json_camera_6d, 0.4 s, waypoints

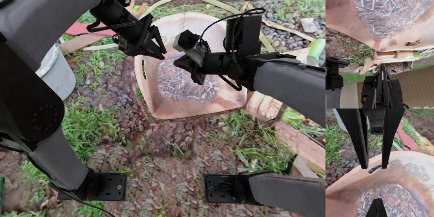R 46 -139 472, -79 -18 59, 33 -93 16, 1. L -5 -159 442, 70 35 63, 32 -93 16, 18. Camera 590, -2 -37 -93
{"right": {"position": [0.046, -0.139, 0.472], "rotation": [-0.519, -0.316, -0.794, 0.327, -0.932, 0.157], "gripper": 0.001}, "left": {"position": [-0.005, -0.159, 0.442], "rotation": [-0.639, -0.090, 0.764, 0.320, -0.934, 0.158], "gripper": 0.018}}

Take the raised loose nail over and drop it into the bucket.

{"right": {"position": [0.047, -0.139, 0.473], "rotation": [-0.522, -0.317, -0.792, 0.330, -0.931, 0.155], "gripper": 0.000}, "left": {"position": [0.022, -0.149, 0.458], "rotation": [-0.639, -0.092, 0.764, 0.323, -0.933, 0.158], "gripper": 0.018}}
